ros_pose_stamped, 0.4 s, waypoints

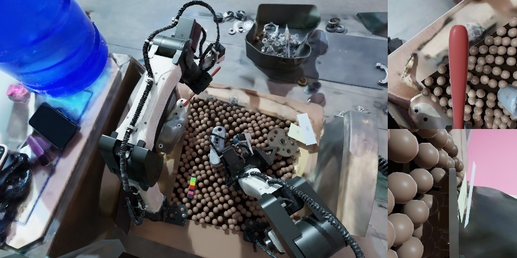R 282 -165 47, 69 -66 -30, 22 -21 95, 6. L 424 109 206, 27 -23 -93, -64 -77 1, 10. Camera 87 17 776, 30 15 -94, 19 -98 -10
right_pose: {position: {x: 0.2820, y: -0.1649, z: 0.0472}, orientation: {x: 0.742, y: 0.319, z: 0.230, w: 0.543}}
right_gripper: {position: 0.0060}
left_pose: {position: {x: 0.4244, y: 0.1091, z: 0.2058}, orientation: {x: 0.924, y: -0.336, z: 0.170, w: 0.065}}
left_gripper: {position: 0.0100}

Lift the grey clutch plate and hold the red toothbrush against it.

right_pose: {position: {x: 0.2781, y: -0.1643, z: 0.0484}, orientation: {x: 0.743, y: 0.322, z: 0.226, w: 0.542}}
right_gripper: {position: 0.0000}
left_pose: {position: {x: 0.4244, y: 0.1091, z: 0.2059}, orientation: {x: 0.924, y: -0.336, z: 0.170, w: 0.066}}
left_gripper: {position: 0.0000}
